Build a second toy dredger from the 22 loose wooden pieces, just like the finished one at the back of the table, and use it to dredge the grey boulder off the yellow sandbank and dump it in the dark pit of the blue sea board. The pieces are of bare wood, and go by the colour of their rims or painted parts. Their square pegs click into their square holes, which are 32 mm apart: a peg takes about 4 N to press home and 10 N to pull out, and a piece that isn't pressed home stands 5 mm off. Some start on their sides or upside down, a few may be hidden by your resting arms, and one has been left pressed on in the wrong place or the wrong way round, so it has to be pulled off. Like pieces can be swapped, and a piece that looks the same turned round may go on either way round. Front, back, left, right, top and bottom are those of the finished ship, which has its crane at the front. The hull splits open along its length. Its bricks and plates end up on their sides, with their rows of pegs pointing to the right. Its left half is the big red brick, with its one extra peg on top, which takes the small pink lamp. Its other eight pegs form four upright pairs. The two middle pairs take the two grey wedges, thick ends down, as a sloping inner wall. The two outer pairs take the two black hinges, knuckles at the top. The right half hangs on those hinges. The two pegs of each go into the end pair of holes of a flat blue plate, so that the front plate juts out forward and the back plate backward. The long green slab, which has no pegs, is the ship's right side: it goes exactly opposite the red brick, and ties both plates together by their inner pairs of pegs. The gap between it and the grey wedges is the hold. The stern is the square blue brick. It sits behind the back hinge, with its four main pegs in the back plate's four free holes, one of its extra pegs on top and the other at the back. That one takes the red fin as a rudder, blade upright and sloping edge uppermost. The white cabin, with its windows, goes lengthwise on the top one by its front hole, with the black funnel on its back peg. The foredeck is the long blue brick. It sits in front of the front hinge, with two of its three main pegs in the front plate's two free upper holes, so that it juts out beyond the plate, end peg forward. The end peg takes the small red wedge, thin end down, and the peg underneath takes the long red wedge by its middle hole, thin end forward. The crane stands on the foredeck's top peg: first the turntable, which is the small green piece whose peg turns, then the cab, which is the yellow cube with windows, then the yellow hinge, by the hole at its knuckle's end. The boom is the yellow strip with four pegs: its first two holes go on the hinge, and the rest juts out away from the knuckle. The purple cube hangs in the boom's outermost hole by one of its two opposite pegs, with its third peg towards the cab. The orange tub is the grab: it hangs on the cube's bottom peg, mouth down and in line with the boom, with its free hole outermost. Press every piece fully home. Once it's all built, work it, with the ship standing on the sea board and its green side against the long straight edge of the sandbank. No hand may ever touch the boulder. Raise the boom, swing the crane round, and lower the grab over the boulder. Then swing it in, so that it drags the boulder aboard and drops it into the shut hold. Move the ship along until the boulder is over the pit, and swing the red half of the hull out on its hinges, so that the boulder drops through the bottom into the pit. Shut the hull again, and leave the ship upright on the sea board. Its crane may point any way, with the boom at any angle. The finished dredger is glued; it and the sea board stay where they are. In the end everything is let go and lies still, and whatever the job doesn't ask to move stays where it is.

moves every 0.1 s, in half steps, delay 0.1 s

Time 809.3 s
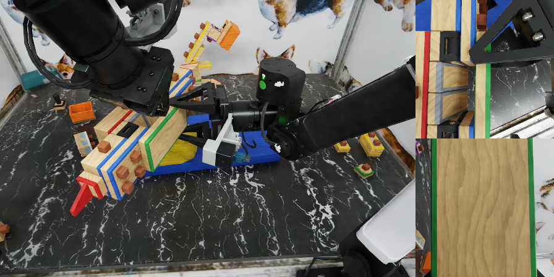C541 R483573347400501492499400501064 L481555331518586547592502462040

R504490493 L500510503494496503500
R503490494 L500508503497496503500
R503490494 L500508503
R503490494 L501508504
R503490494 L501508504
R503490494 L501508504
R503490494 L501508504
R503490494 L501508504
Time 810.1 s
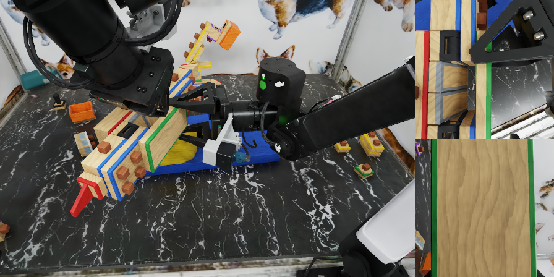C541 R483573346400500491500400500064 L481556331518587546592502462040

R503492494 L500508503
R501494496 L500504503
hold
hold
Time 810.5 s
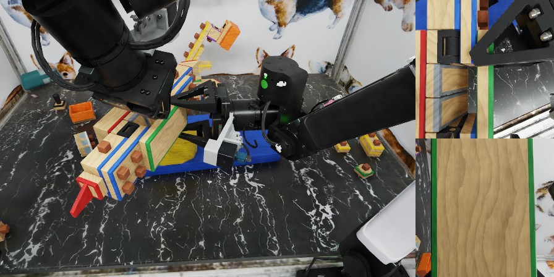C541 R483572346400499491501400498064 L481557331516587546592503462040

hold
L509516517
L515528531501498499500
L519534532
L522540526
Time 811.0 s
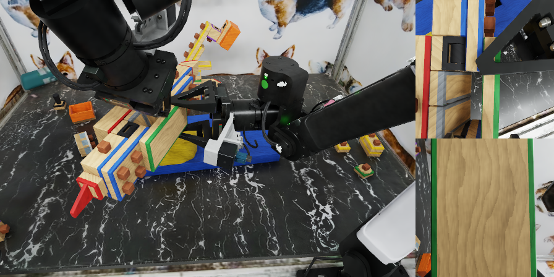C541 R483572346400499491501400499064 L481560335514587547594503465040

L524536521501506496500
L522532518501506496500
L519520512501506496500
L516512510503506494500
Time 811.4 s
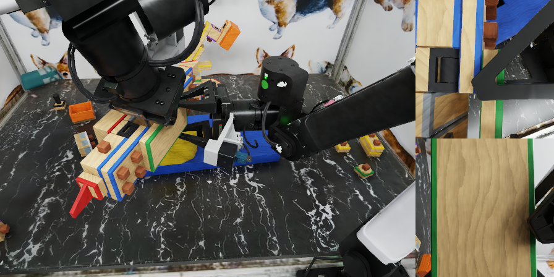C541 R483572346400499491501400499064 L483564338514587546594503465040

L513514510501506496500
L510518510
L509514508
L510514507501506499500
